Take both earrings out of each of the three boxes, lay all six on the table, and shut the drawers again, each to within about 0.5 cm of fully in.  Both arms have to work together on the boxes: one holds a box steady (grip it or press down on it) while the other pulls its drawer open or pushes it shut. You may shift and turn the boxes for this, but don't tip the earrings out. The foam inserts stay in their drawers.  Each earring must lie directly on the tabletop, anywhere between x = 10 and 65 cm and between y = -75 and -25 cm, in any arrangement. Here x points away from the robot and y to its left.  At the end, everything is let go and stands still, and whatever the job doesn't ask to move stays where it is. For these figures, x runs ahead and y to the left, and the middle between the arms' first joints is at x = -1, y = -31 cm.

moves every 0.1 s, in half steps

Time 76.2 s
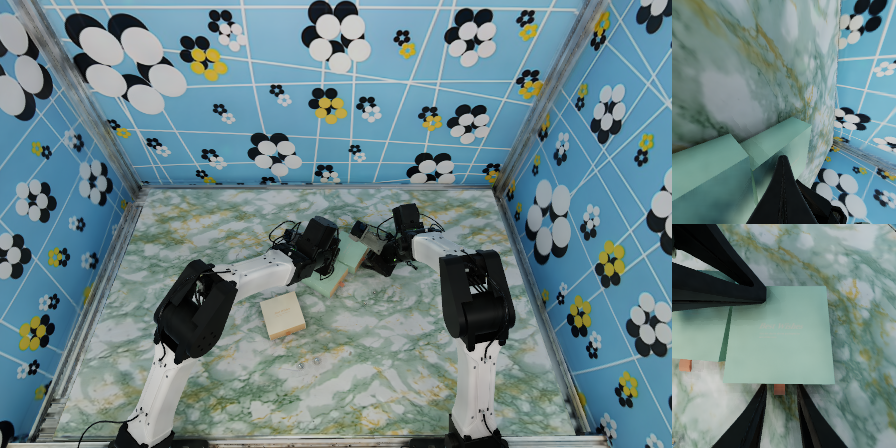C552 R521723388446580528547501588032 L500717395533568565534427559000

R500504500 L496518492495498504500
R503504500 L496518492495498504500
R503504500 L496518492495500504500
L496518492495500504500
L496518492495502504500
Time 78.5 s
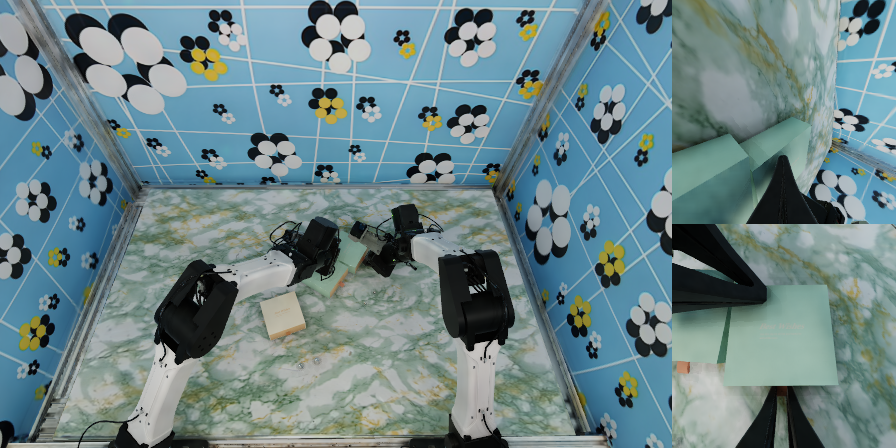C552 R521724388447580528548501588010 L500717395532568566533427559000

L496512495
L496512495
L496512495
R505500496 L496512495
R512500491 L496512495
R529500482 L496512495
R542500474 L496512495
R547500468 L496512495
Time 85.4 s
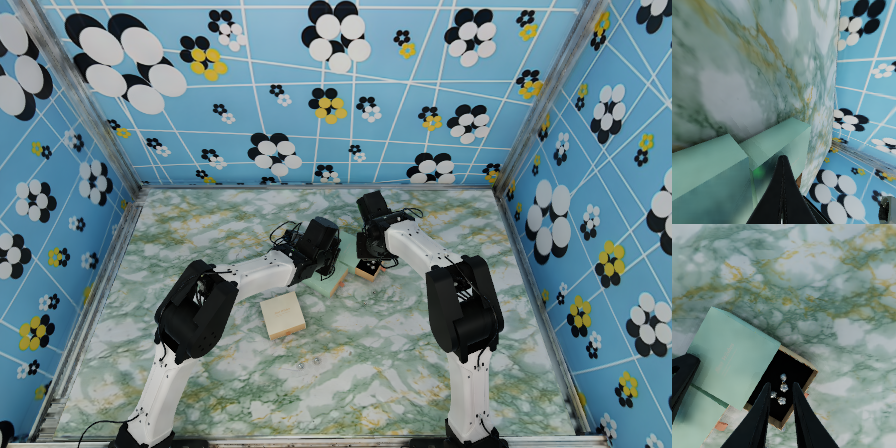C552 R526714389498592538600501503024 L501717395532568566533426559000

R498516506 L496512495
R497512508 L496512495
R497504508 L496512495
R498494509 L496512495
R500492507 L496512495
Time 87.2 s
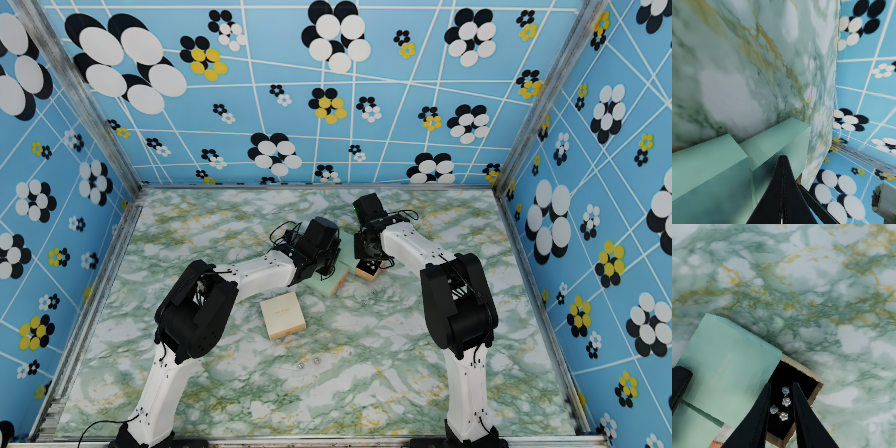C552 R525717391500591541600499503024 L501717395532568566533426559000

R508524489 L496512495
R508522489 L496512495
R508522489 L496512495
R510522487 L496512495
R508520489 L496512495
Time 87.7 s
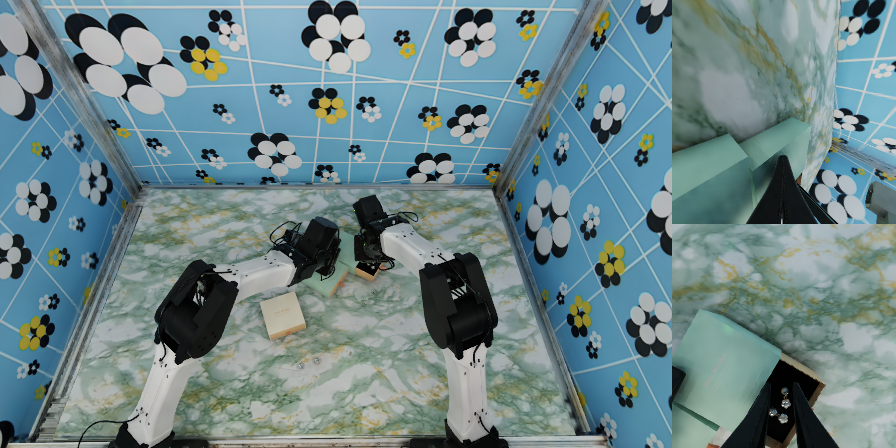C552 R525719390500592540600498503024 L501717395532568566533426559000

R505514494 L496512495
R502506497 L496512495
L496512495
L496512495
L496512495
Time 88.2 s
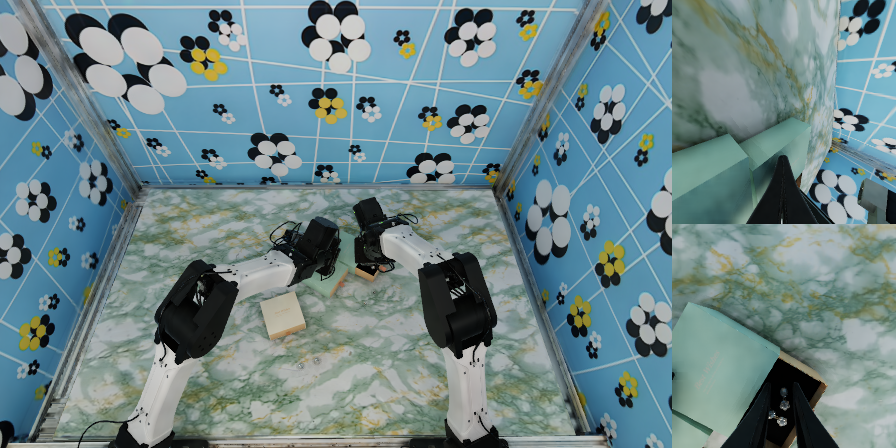C552 R525720390500592539600498503024 L501717395532568566533426559000

L496512495
R500498500499500502483 L496512495
R501500498499500502483 L496512495
R501500498499500502492 L496512495
L496512495
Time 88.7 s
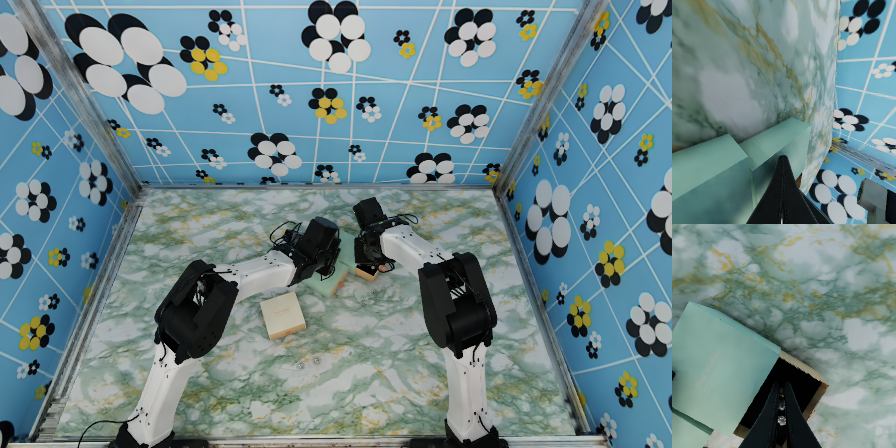C552 R525720390500592539600499504007 L501717395532568566533426559000

R503492500 L496512495
R502484501 L496512495
R502460501 L496512495
R502436501 L496512495
R500438503 L496512495
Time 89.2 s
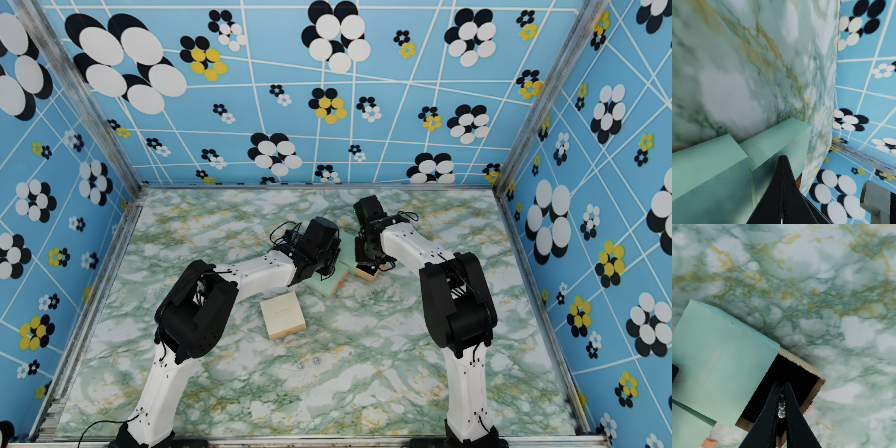C552 R525718389500593537600498504007 L501717395532568566533426559000

R499448504 L496512495
R502460501 L496512495
R500462503506500502500 L496512495
R500460507509500502500 L496512495
R498462509509500502500 L496512495
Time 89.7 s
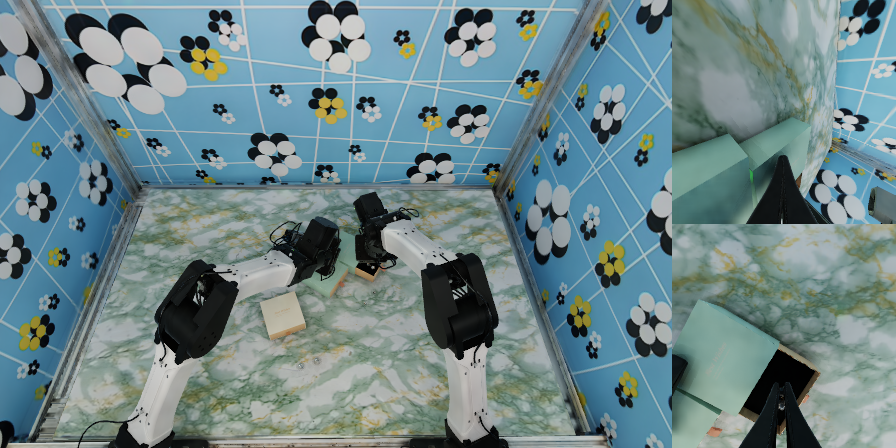C552 R526716389500593536600498504007 L501717395532568566533426559000

R497468510509500502500 L496512495
R498482509 L496512495
R500496503 L496512495
R502504501 L496512495
R502504501 L496512495
R502504501 L496512495
R502504501 L496512495
R502504501 L496512495
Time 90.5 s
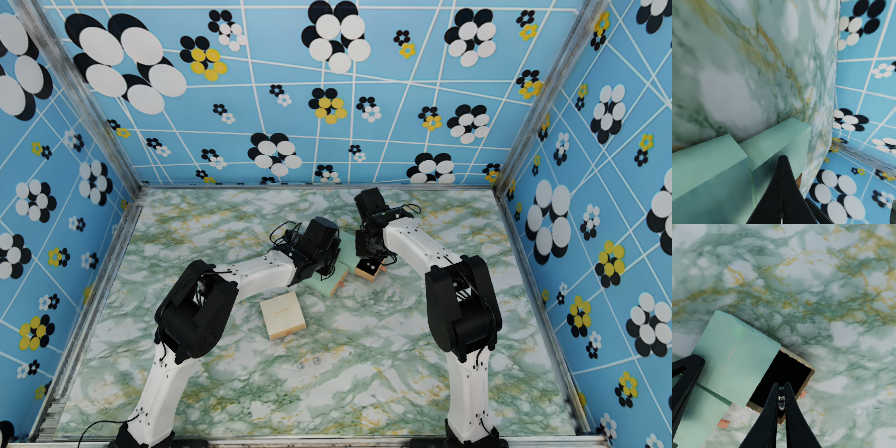C552 R525712390500592539600499504007 L501717395532568566533426559000

R500504500 L496512495
R500504500 L496512495
R500504500 L496512495
R500504500 L496512495
R501506498 L496512495
R500506497 L496512495
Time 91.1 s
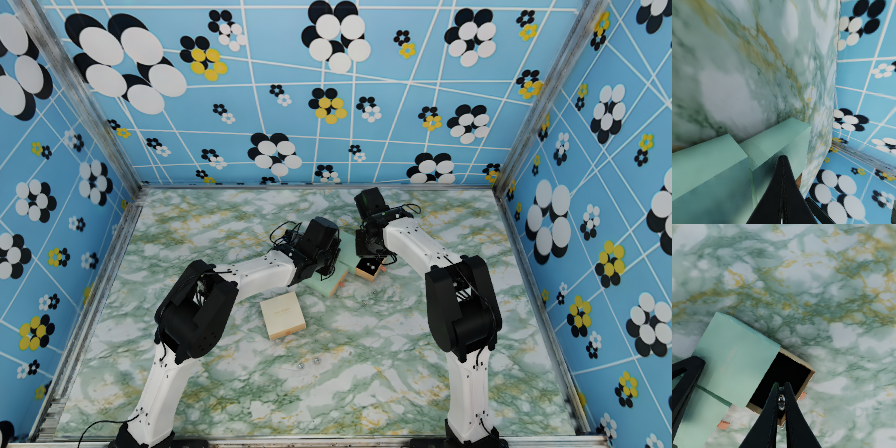C552 R525712390500592540600499504007 L501717395532568566533426559000

R514504498497484500500 L496512495
R528504496497470500500 L496512495
R539502494497458500500 L496512495
R539494494500450503500 L496512495
R528484499502444504500 L496512495
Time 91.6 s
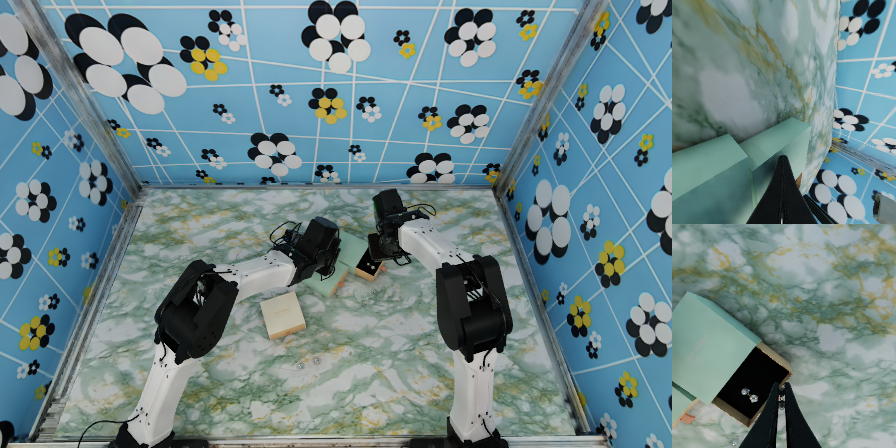C552 R534714389496593537598497520007 L501717395532568566533426559000

R521484498504440505500 L496512495
R520486497502438507500 L496512495
R520492493501438506500 L496512495
R517496490500438507500 L496512495
R512500487498436506500 L496512495
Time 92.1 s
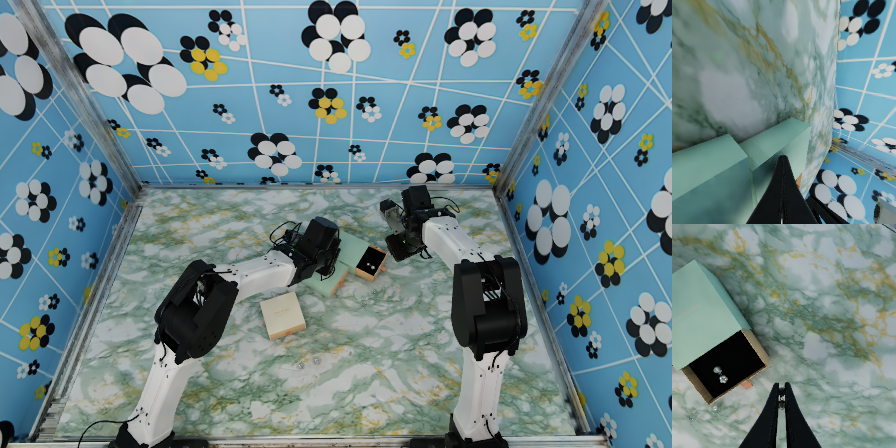C552 R542713390484592534587497550007 L501717395532568566533426559000

R506512485498448506500 L496512495
R502522487498460506500 L496512495
R494552488497472508500 L496512495
R490582487494482508500 L496512495
R487586488492488507500 L496512495
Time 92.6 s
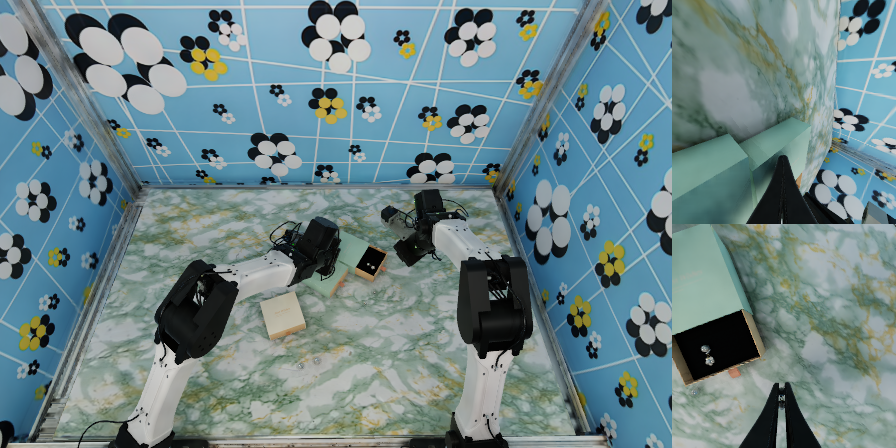C552 R545718389478592532576496565007 L501717395532568566533426559000

R488574493492492507500 L496512495
R487550498495494506500 L496512495
R488530499497496508500 L496512495
R488526496496496509500 L496512495
R488526489492498507517 L496512495
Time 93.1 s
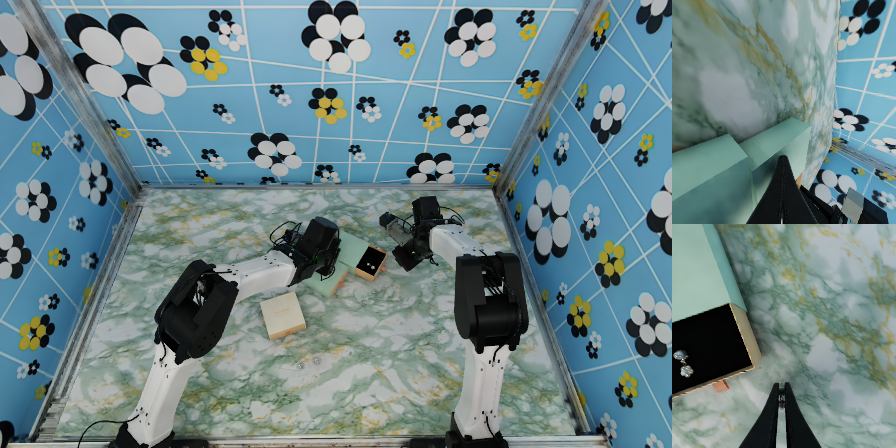C552 R545722390477592533575495566010 L501717395532568566533426559000

R490526487491498508517 L496512495
R489522484490498507511 L496512495
R489518484490498507500 L496512495
R491478486491498506500 L496512495
R492436487491498506500 L496512495
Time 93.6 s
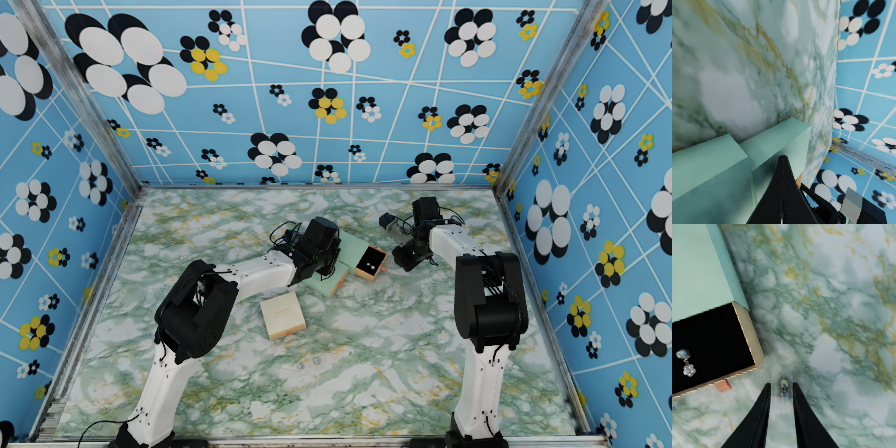C552 R544722389476592530575497566023 L501717395532568566533426559000

R488424489494498505500 L496512495
R482418494498498506500 L496512495
R468438483498488506500 L496512495
R456456479496480505500 L496512495
R429474474496468505500 L496512495
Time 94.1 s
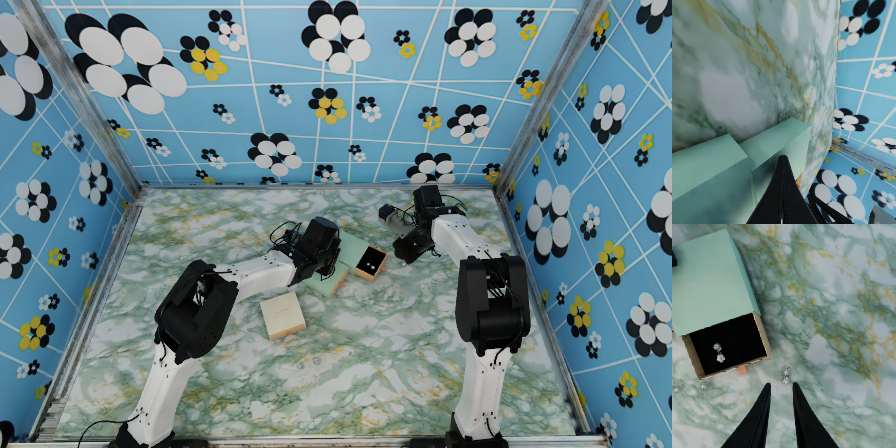C552 R542714389475593528572498569023 L501717395532568566533426559000

R406480469496458505500 L496512495
R409486472498460506500 L496512495
R416494475498462506500 L496512495
R430502477496466505500 L496512495
R440506480495470504500 L496512495
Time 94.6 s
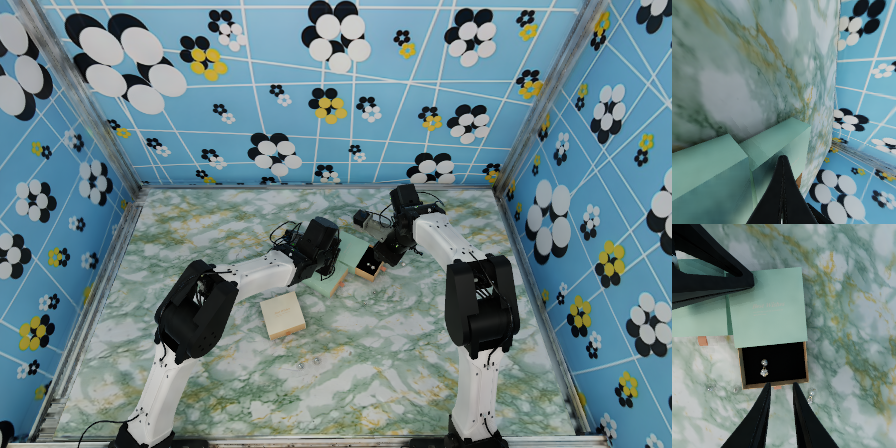C552 R528712385469592523555497583023 L501717395532568566533426559000

R450516483495478504500 L496512495
R460524483492484504500 L496512495
R472530487492490504500 L496512495
R480534490492492504500 L496512495
R483534490495494504500 L496512495
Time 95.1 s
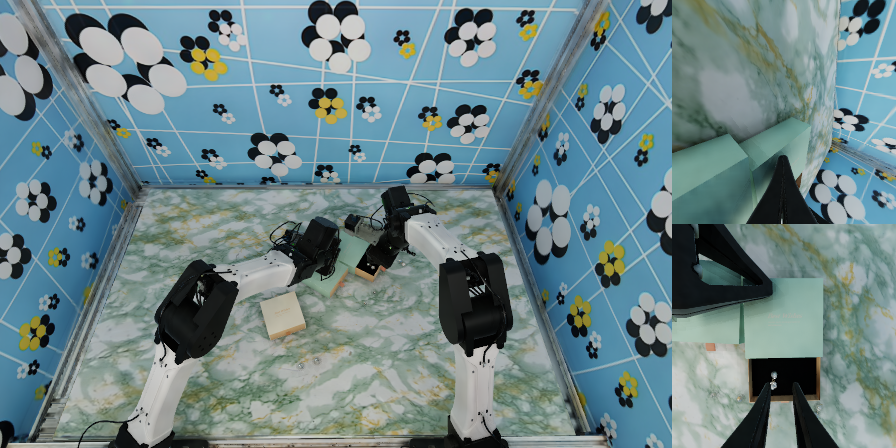C552 R525714385468592521549498587023 L501717395532568566533426559000

R483534490495494504500 L496512495
R484534488494496505500 L496512495
R483532490494496505500 L496512495
R484530488492496504500 L496512495
R482526487492496504500 L496512495
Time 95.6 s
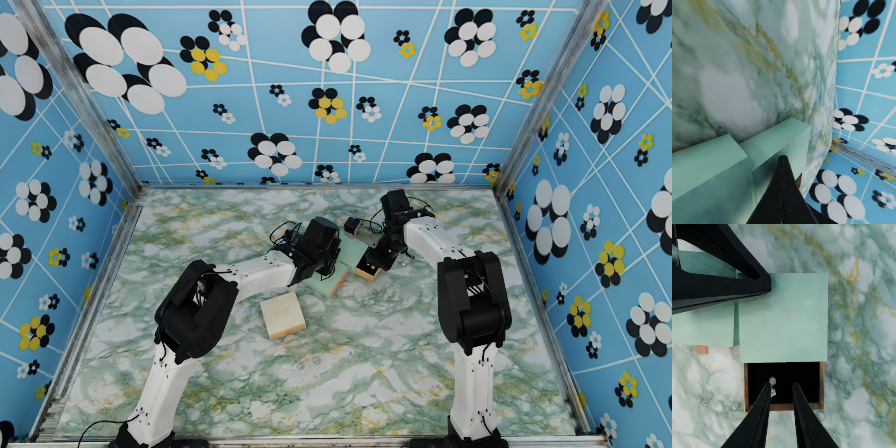C552 R524717385467592521549497587023 L501717395532568566533426559000

R485522486492496504500 L496512495
R484518485492496504500 L496512495
R484518485492496504500 L496512495
R485518484492496504500 L496512495
R486516485493496502500 L496512495
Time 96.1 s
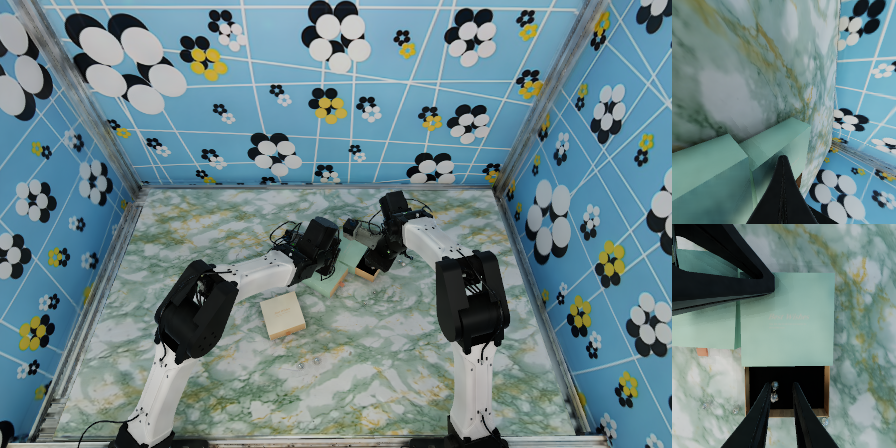C552 R523718384466592520548499588023 L501717395532568566533426559000

R491512488494498501500 L496512495
R496504495 L496512495
L496512495
L496512495
L496512495
L496512495
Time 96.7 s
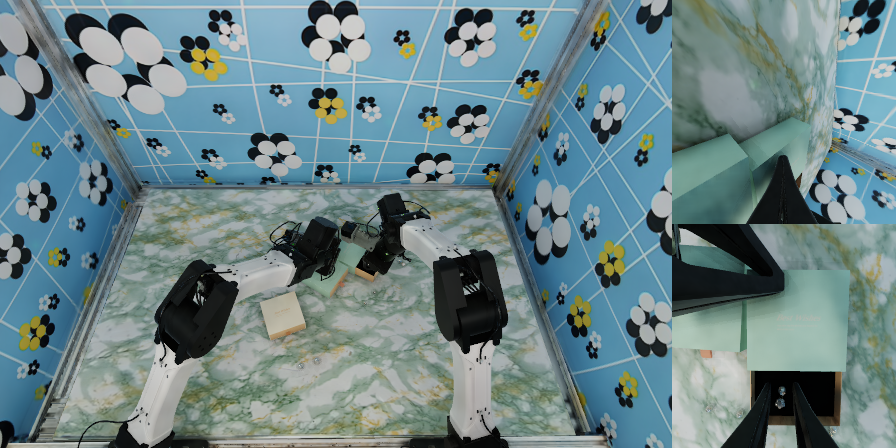C552 R522720383466592518547501588023 L501717395532568566533426559000

L496512495
L496512495
L496512495
L496512495
R500498503 L496512495
R501498506502500501483 L496512495
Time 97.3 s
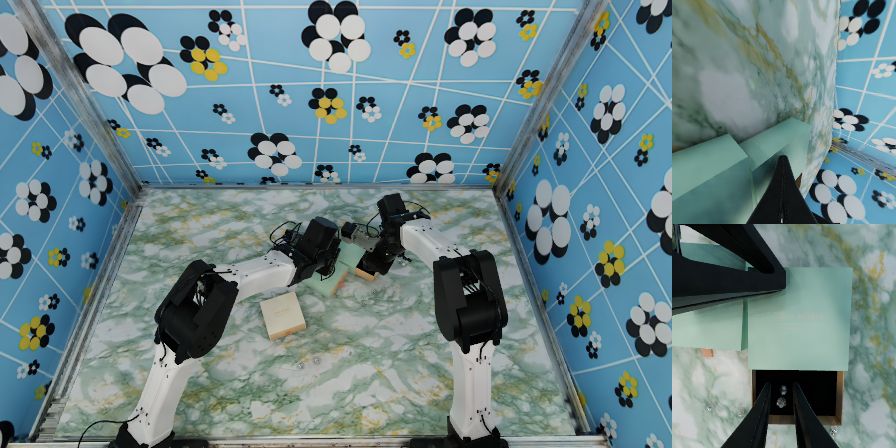C552 R522720383466592517547501588019 L501717395532568566533426559000

R501498506502500501483 L496512495
R501498506502500501492 L496512495
R501500506 L496512495
R501492506 L496512495
R501484506 L496512495
R499460504 L496512495
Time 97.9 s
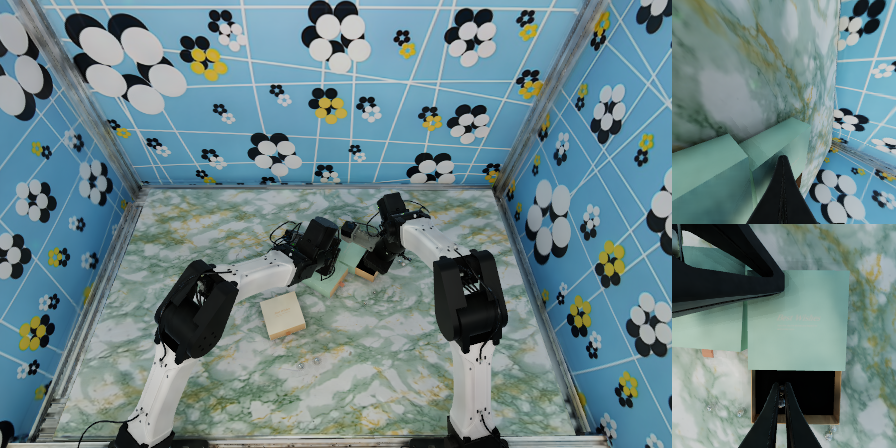C552 R522719383466592518547501588007 L501717395532568566533426559000

R499440502 L496512495
R501448498 L496512495
R504464495 L496512495
R504478491 L496512495
R502478494 L496512495
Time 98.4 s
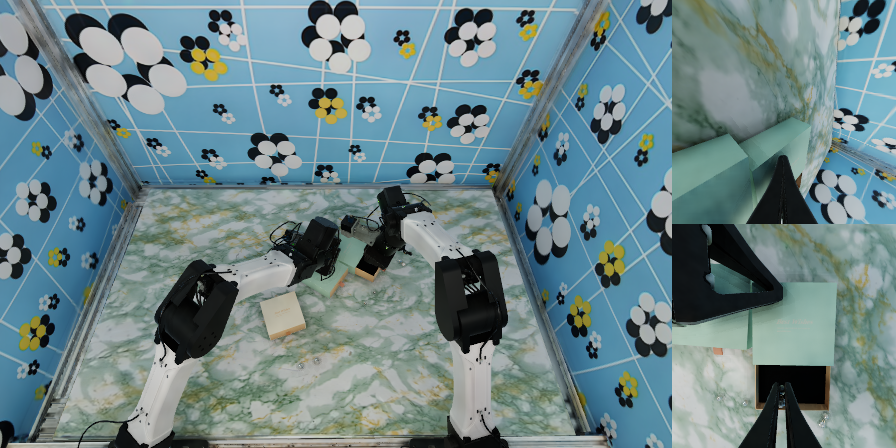C552 R522715384466593516547502588007 L501717395532568566533426559000

R501478498 L496512495
R500476500 L496512495
R500478500 L496512495
R499478502 L496512495
R500480503 L496512495
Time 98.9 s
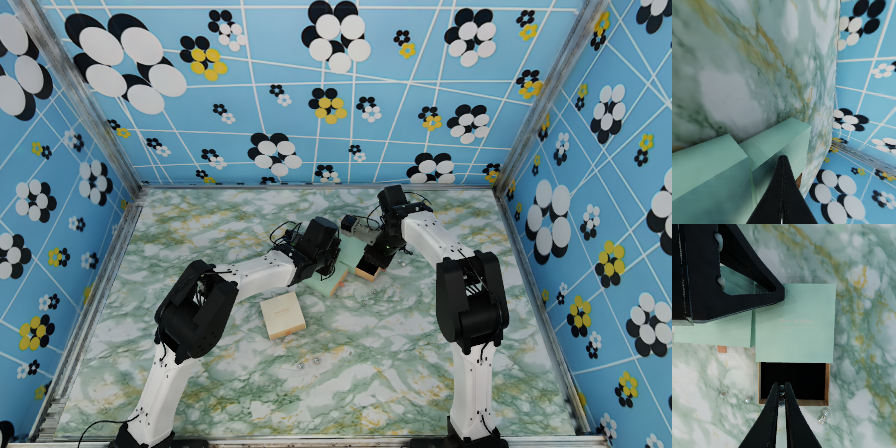C552 R522713383466592517547502588007 L501717395532568566533426559000

R499488502 L496512495
R500498500 L496512495
R500504500 L496512495
R500504500 L496512495
L496512495
L496512495
L496512495
L496512495
L496512495
L496512495
L496512495
R529502492502500504500 L496512495
R558502483506500509500 L496512495
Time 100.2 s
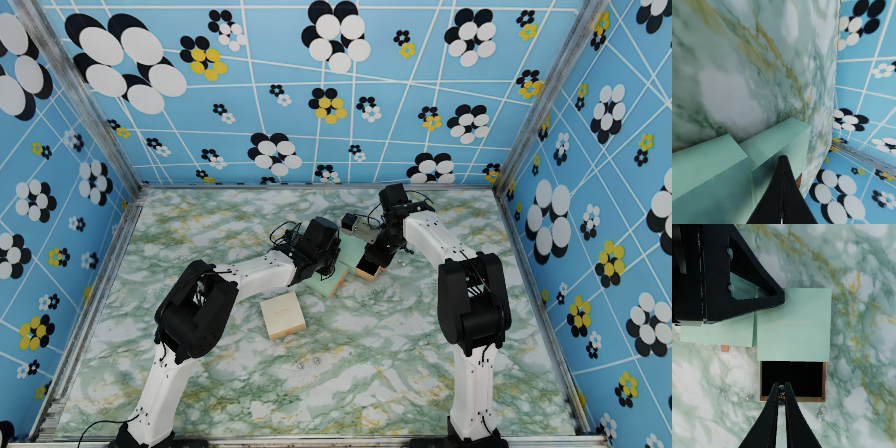C552 R523712383464592517547502588007 L501717395532568566533426559000

R572502477506500512500 L496512495
R569498484510500513500 L496512495
R550496493515498514500 L496512495
R529512492512494511500 L496512495
R516526492508494509500 L496512495
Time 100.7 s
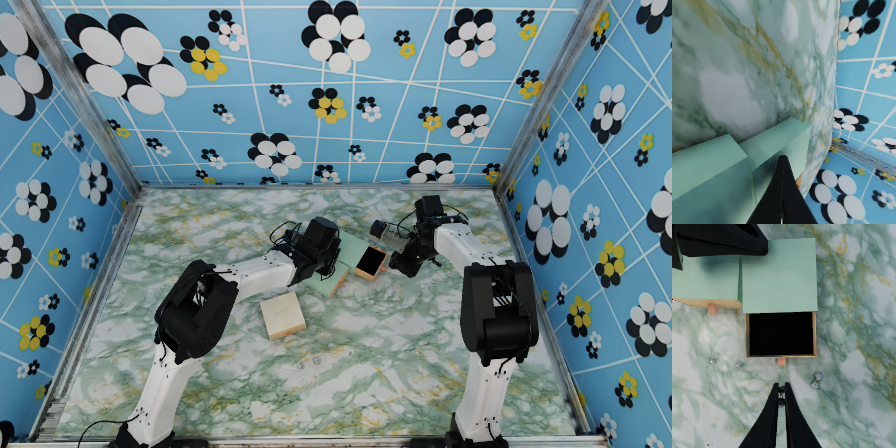C552 R537714379459589521550502586007 L501717395532568566533426559000

R505550496506494505500 L496512495
R500572500505496504500 L496512495
R497564500 L496512495
R498556503 L496512495
R497548500 L496512495
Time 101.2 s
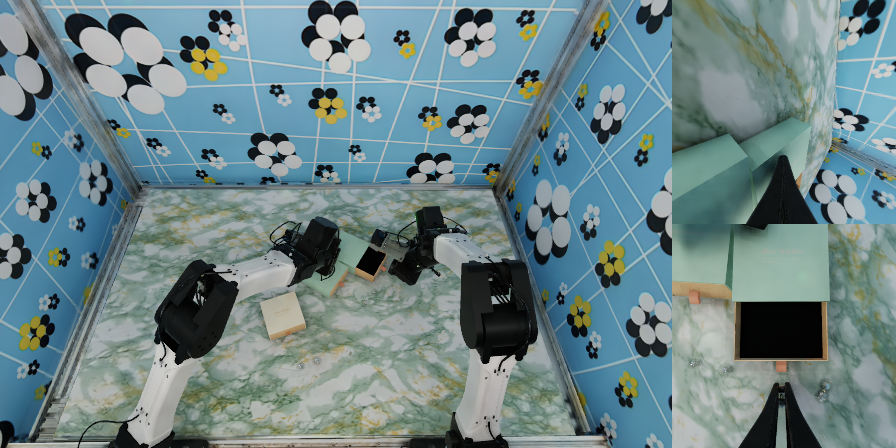C552 R538721379458588523548500588007 L501717395532568566533426559000

R498536499 L496512495
R499534494 L496512495
R500530490494498501525 L496512495
R500530487494498501525 L496512495
R500526487494498501515 L496512495
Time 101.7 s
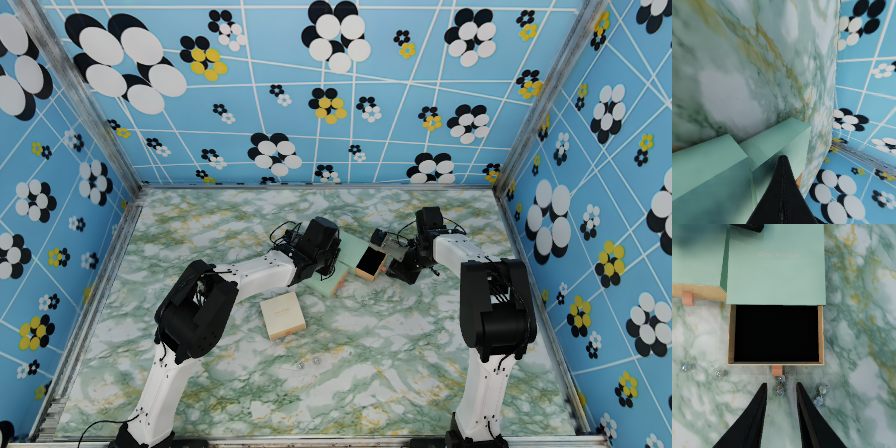C552 R537722380457587525548498588031 L501717395532568566533426559000

R500522487494500501500 L496512495
R486512495494500501500 L496512495
R474502505 L496512495
R457502518 L496512495
R442502527 L496512495
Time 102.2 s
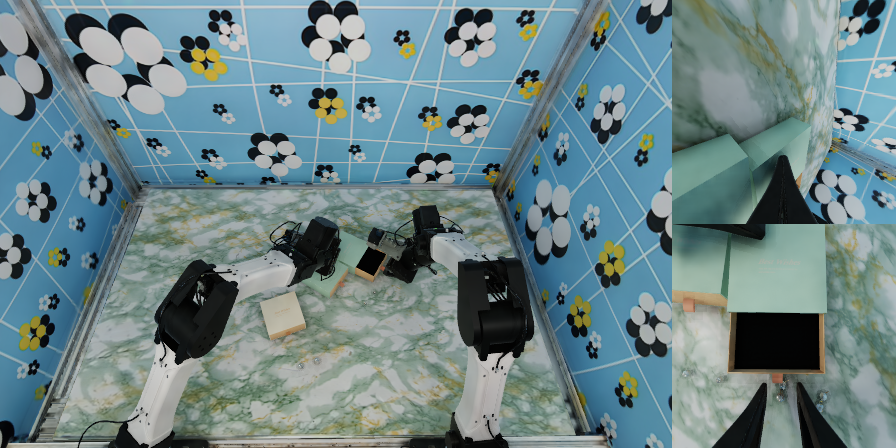C552 R534721382456587525547499588031 L501717395532568566533426559000

R439506524493502500500 L496512495
R448510519491504498500 L496512495
R458510516494504498500 L496512495
R473512510494504498500 L496512495
R477512508495504496500 L496512495
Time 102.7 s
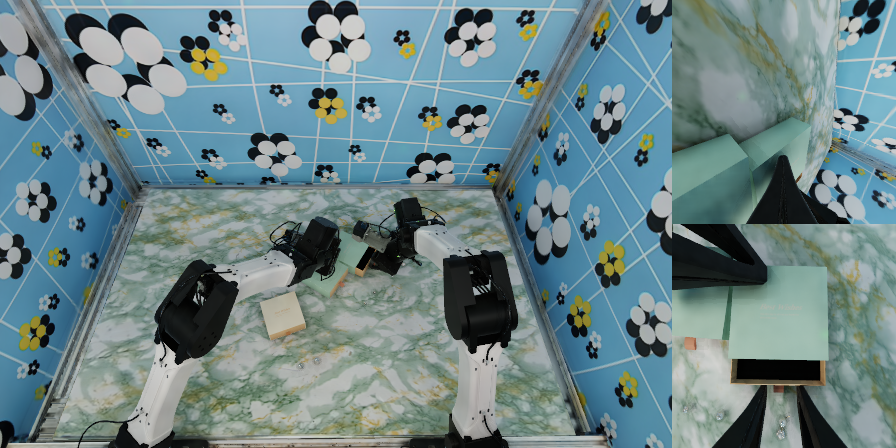C552 R526721386456586524547500588031 L501717395532568566533426559000

R477512508495504496500 L496512495
R476510509497504498500 L496512495
R476510509 L496512495
R477510508 L496512495
R477510510 L496512495
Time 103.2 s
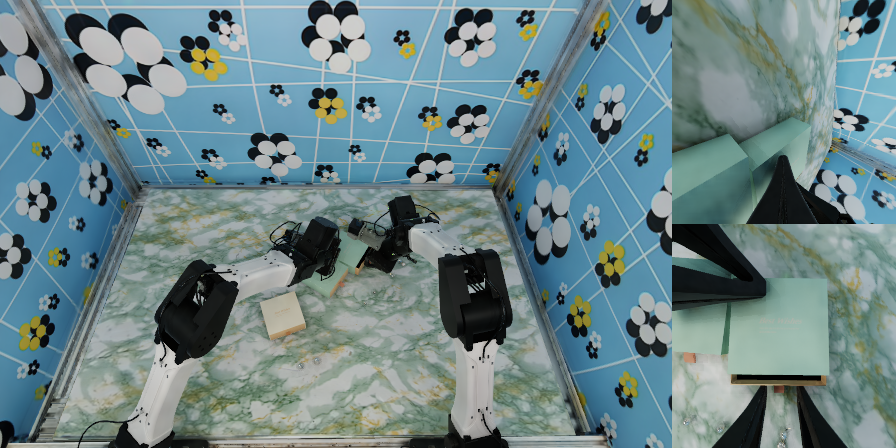C552 R523721387456587523547500588031 L501717395532568566533426559000

R477510510 L496512495
R482510507 L496512495
R488510503 L496512495
R492510501 L496512495
R492510501 L496512495
R492510501 L496512495
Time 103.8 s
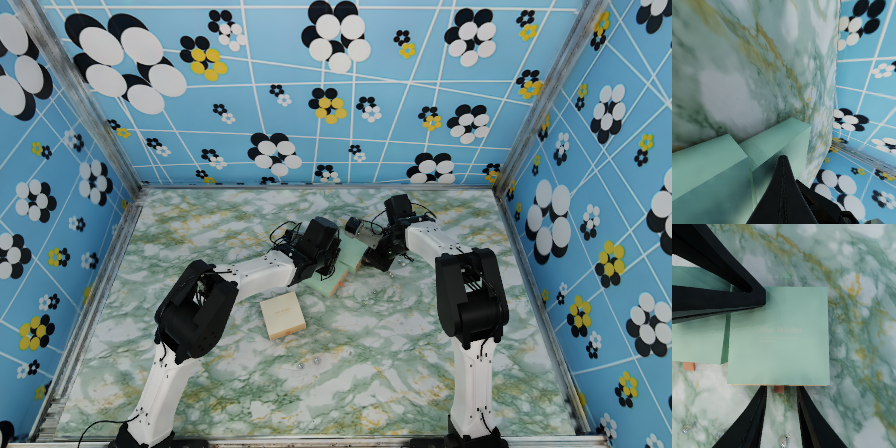C552 R521721388456587523548501588031 L501717395532568566533426559000

R492510501 L496512495
R493510502 L496512495
R496508502 L496512495
R496504502 L496512495
L496512495
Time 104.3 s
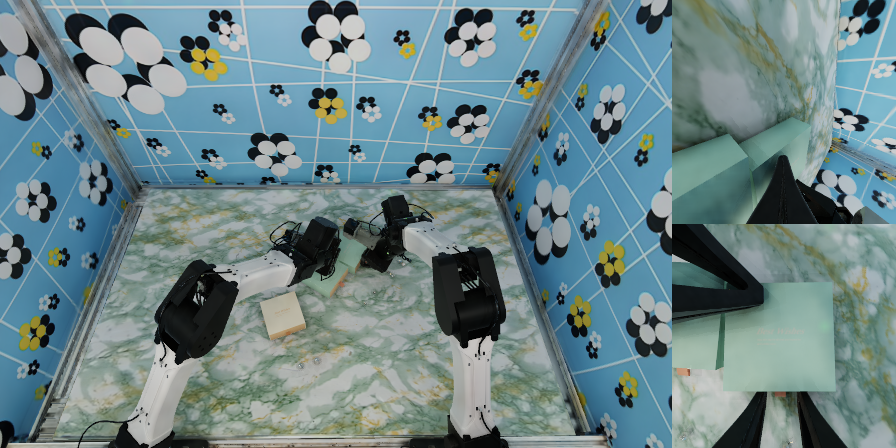C552 R521723388458588522549501587031 L501717395532568566533426559000

R496496502 L496512495
R498496503 L496512495
R498498503 L496512495
R498498503 L496512495
R498498503 L496512495
R499498502 L496512495
R499498502 L496512495
R499498502 L496512495
R506486495 L498482499501500498500
R517474488 L503452502506500495500
R519472484 L503444502508500493500
R531434478504498508500 L504402505514500488500
R544396471508498516500 L504358505522500484500
R554380465508500516506 L495322494528500479500
R548408469506500509506 L500326500530500477500
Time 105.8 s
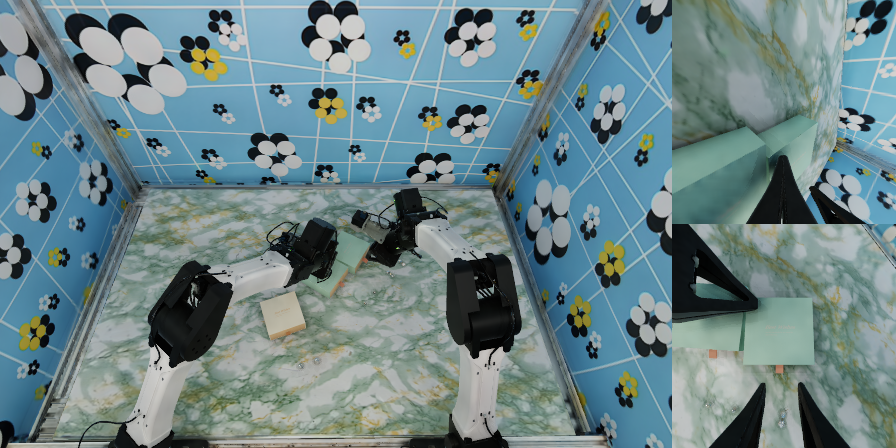C552 R525710388452583528549499587035 L498716391531571563535430562000

R530454470 L511328516534500475500
R517496468492498501500 L522340531535498474500
R511508468490498500500 L522356531534498475500
R513508472491500498500 L522358531532498477500
R513508472491500498500 L522358531532498477500
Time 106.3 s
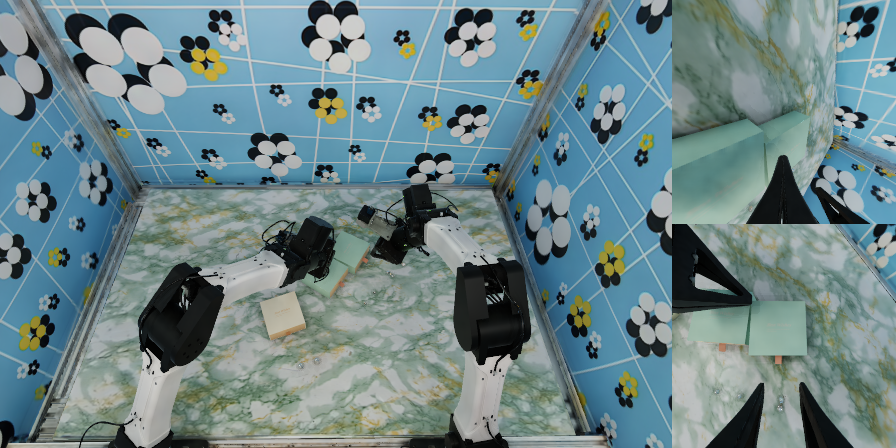C552 R527707386451583527548500588037 L497711390532570564535428561000

R527478470 L510326517538498473500
R524470481499500502506 L510340517535498474525
R529452484503500502506 L490360493531498476525
R532450487 L475408476522498484517
R530456483 L466444465513498490500
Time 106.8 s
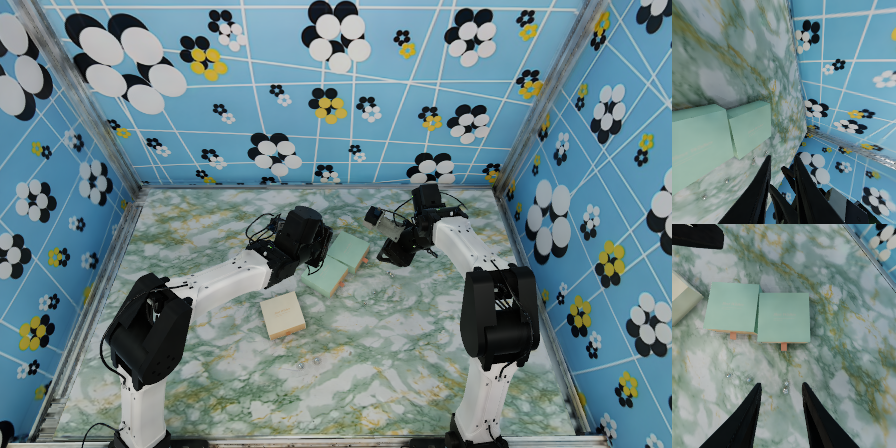C552 R531703382451583525548501588043 L496692387538558572527419551024

R524462485 L472446474513498490500
R522464487500500500507 L479442482516498489526
R520464490502500501507 L482444487516498489526
R519462494 L484450488514498491513
R516460499 L486454492513498490500
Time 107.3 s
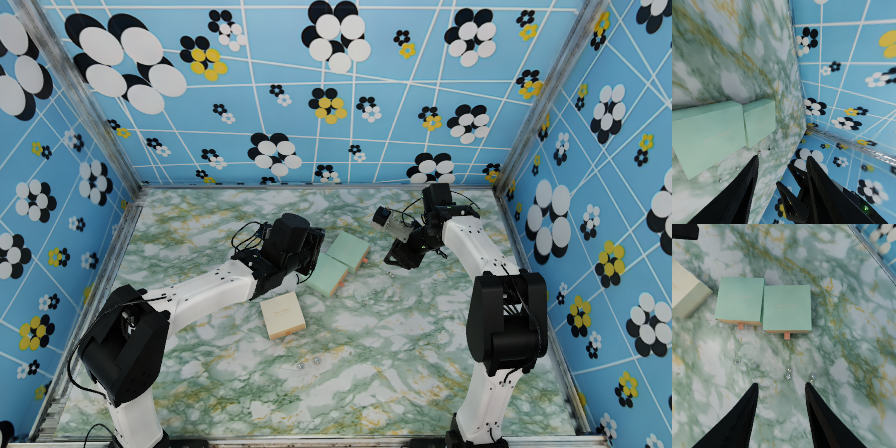C552 R535700379451584523548504588049 L491689382539557573527418550049

R513458502507500500500 L488456493513498490500
R512460501507500500500 L489458494513498490500
R513462502507500500500 L491458496513498490500
R513462502507500500500 L490458497512498491500
R512466504507500500500 L493458500512498491500
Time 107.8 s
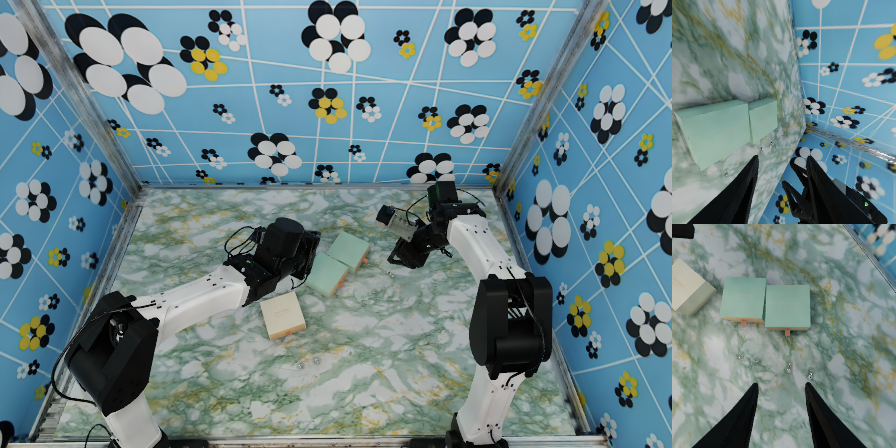C552 R537697377451584523547504588049 L489688379539556573526417549049

R508468506507500500500 L495460504512498491500
R505472506506502502500 L496464505512498491500
R504472508506502502500 L498466506512498491500
R506474509507502500500 L498466509512498491500
R504474511507502500500 L498462509512498491500
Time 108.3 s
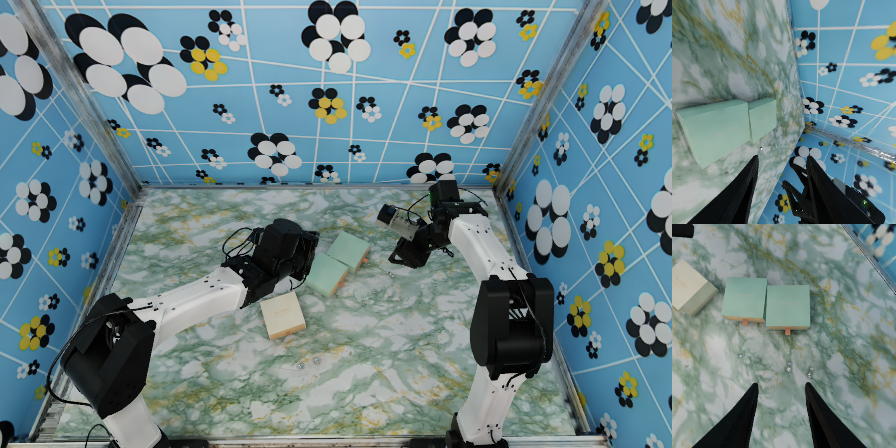C552 R537696377451584523547503588049 L489687378540554574525416548049

R504476508507502500500 L498466509510498493500
R502486507 L498478506506498495500
R502496501 L500492503
hold
L497506500
